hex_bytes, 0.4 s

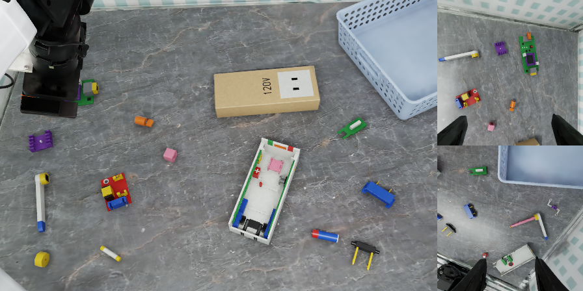R 356 465 317, -10 98 19, 88 -1 48, 54. L -283 472 372, -42 87 25, 4 -26 97, 92. Camera 713, -8 88 47, 100 9 0

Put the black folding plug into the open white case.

8625A59BD85A776664AC5800800800800800800000
